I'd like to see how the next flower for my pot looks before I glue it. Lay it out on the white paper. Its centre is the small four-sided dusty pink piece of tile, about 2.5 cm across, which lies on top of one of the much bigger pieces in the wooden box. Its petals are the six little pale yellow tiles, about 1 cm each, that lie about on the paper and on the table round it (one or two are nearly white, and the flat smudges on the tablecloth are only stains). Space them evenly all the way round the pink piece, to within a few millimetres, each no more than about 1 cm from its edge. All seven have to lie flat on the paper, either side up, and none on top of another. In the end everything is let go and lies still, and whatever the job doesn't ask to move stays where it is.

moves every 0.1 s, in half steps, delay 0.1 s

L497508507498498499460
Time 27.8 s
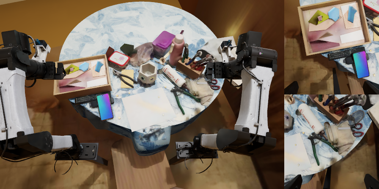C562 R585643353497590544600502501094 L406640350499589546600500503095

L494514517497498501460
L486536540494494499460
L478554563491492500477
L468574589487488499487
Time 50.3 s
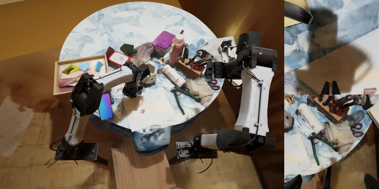C562 R585643353497590544600502501094 L490708353495600496597504474007

L553460394508512493494
L540474432506508492494
L531482457506508492494
L520492485506510492494
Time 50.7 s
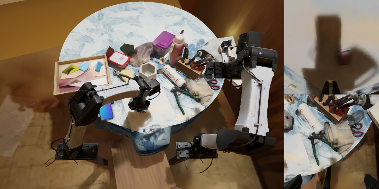C562 R585643353497590544600502501094 L498706334494600496593504464007

L514500498506512492494
L514506504506510492494
L516510503506512492494
L516510503505510494494
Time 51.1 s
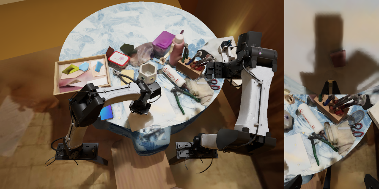C562 R585643353497590544600502501094 L499709332495600497592503461007

L514510504504506495494
L511506505503504497494
L506508505
L503504503
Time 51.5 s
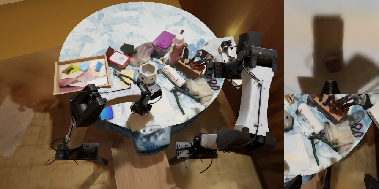C562 R585643353497590544600502501094 L501711333498600498591502460007

hold
hold
hold
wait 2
L500502500
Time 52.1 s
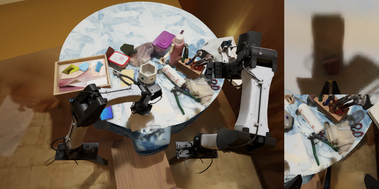C562 R585643353497590544600502501094 L502711333498600498591501459007

L501506498
L503510499
L503510499
L502508501
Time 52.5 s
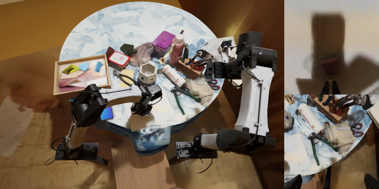C562 R585643353497590544600502501094 L502712332498600498591501458007

L499506502
L501504503
L500504504
L498504504
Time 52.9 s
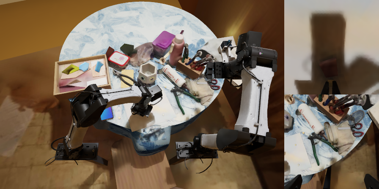C562 R585643353497590544600502501094 L502713332498600499591501458007

hold
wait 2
L499500502500500500514
L499500502500500500510
L499500502500500500506
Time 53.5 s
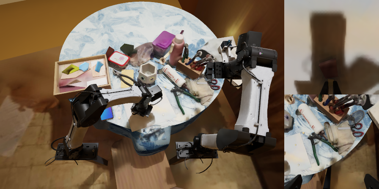C562 R585643353497590544600502501094 L502713332498600499591501458013

hold
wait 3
L505484504
L509466509
L497452507500504500500
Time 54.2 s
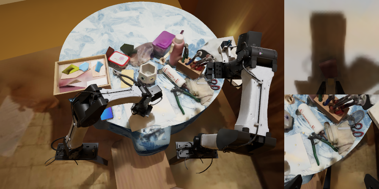C562 R585643353497590544600502501094 L502713332498600498591501458016

L485444504501510498500
L444448492500522500510
L415442488501534498510
L380444485502542496506
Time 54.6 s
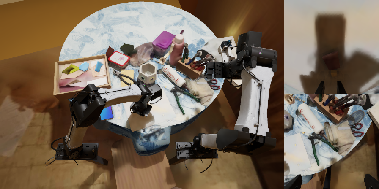C562 R585643353497590544600502501094 L498709331496600497588502452022

L365452487505548494500
L373468488505554494500
L391476492506558492500
L435488499507560490500
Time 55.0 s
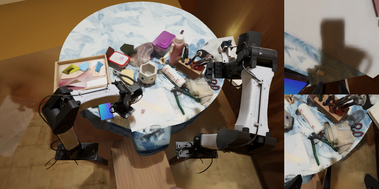C562 R585643353497590544600502501094 L475705327494600496576501435025

L462496502506560492500
L491508505506558492500
L507516508504556491500
L516518507504544491500
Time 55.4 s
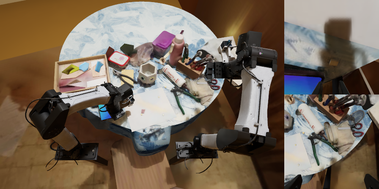C562 R585643353497590544600502501094 L467707326495600496556500417025

L521522507504534491500
L517522506502520495500
L514520502502512495500
L514512502502506495500
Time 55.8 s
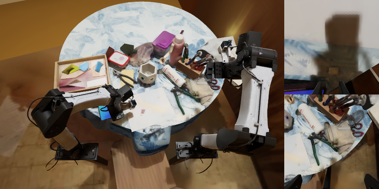C562 R585643353497590544600502501094 L468711327496600498542499409025

L514506502502504495500
L512502503
L509500500
L507498499
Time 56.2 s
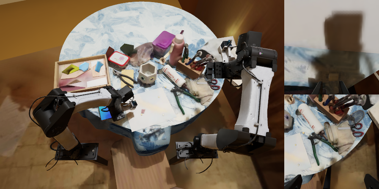C562 R585643353497590544600502501094 L469712327497600499541500409025

L507498499
L507496499
L507496499
L507496499
L505496498
L505496498
L505496498
L505496498
L505496498
L504496500
L504496500
L504496500
L504496500
L504496500
L504496500
L504496500
L504496500
L504496500
L504496502
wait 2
L502498501
L504502502
L504508500
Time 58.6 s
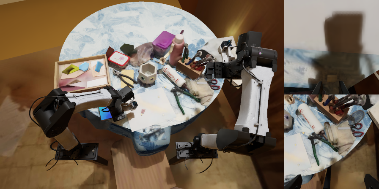C562 R585643353497590544600502501094 L469712327498600499540500408025

L503510499
L502514496
L498514495
L498512495
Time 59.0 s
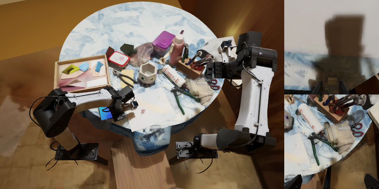C562 R585643353497590544600502501094 L470713328499600500540500408025

L497512497
L495512496
L494512495
L494512495
L494512493
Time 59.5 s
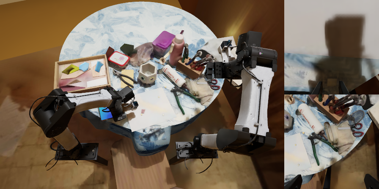C562 R585643353497590544600502501094 L470713328499600500539500408025

L494510495
L494510495
L494510495
L494510495
L494510495
L494510495
L495508496
L496504498
L498502499
hold
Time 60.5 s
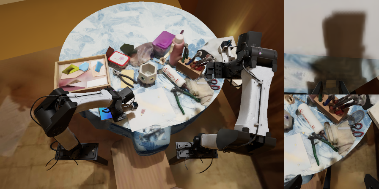C562 R585643353497590544600502501094 L470714327499600499540500408025

L498502499499498502475
L498502499499498502475
L498502499499498502489
L498502499499498502488
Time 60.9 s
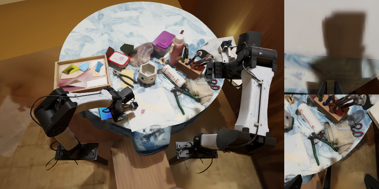C562 R585643353497590544600502501094 L470714327499600499540500408012

L498502499499498502488
L503482503
L507462508
L517448512500510500490
L525438518501520498490
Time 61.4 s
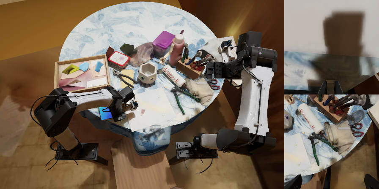C562 R585643353497590544600502501094 L471712328498600499540500408012

L542444524500544500490
L559452529499566502490
L582468542498584504490
L592478549498594505490
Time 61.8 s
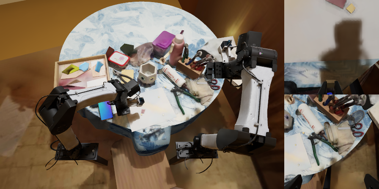C562 R585643353497590544600502501094 L479704333500600500522500402012

L589484547498600504490
L578488540498602504490
L553496524498604504490
L535504514498606505490
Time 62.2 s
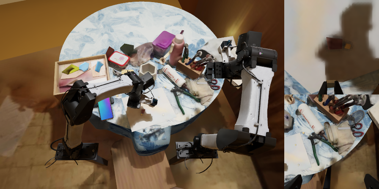C562 R585643353497590544600502501094 L495703342500600500476500403012

L517516501498604505490
L510522498498602504490
L508526497499584502490
L510530498500566500490
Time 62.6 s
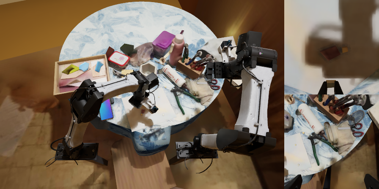C562 R585643353497590544600502501094 L499706343498600499434498425012

L508532497500542500490
L506530496499526502490
L505522498500514500490
L504514500500510500490
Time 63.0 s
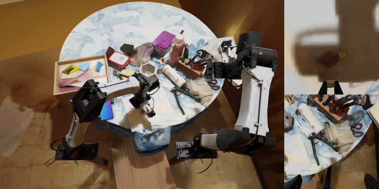C562 R585643353497590544600502501094 L500710342498600499420498440012

L501510498500506500490
L501508498
L499508497
L499506497
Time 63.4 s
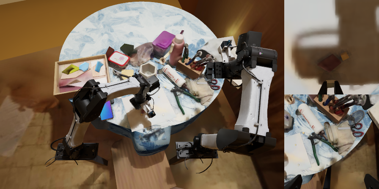C562 R585643353497590544600502501094 L500710343499600500419499441012

L497506497
L497506497
L497506497
L497506497
L497506497
L497506497
L497506497
L497504497
L497504497
L497502497
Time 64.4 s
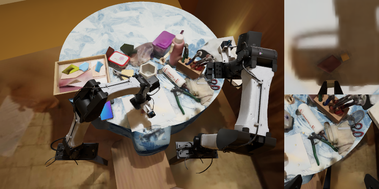C562 R585643353497590544600502501094 L500711343499600500419499442012

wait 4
L501504498
L503508499
L503510499
L502510501
L502508501
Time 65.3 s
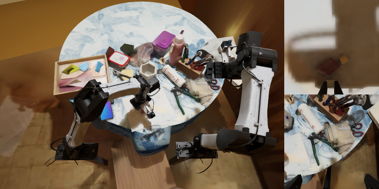C562 R585643353497590544600502501094 L500712342498600499418498442012

L503506503
L503504503
L501504503
hold
